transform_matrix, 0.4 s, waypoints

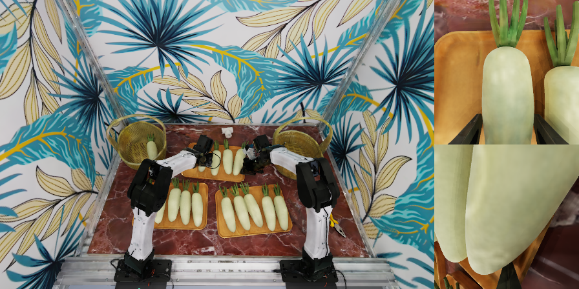R 409 -90 22, 10 53 -84, 15 -85 -51, 0. L 478 105 30, 54 -5 -84, -10 -99 -1, 56. Camera -100 37 889, 62 0 -79, 0 -100 1
right matrix: 0.983 0.153 0.097 0.409 0.080 -0.846 0.527 -0.090 0.163 -0.511 -0.844 0.022; gripper: 0.000
left matrix: 0.833 -0.103 0.544 0.478 -0.089 -0.995 -0.052 0.105 0.546 -0.005 -0.838 0.030; gripper: 0.056

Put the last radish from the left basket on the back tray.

right matrix: 0.993 0.114 0.043 0.393 0.081 -0.880 0.469 -0.101 0.092 -0.462 -0.882 -0.001
left matrix: 0.842 -0.088 0.532 0.462 -0.077 -0.996 -0.043 0.120 0.534 -0.005 -0.846 0.103; gripper: 0.055
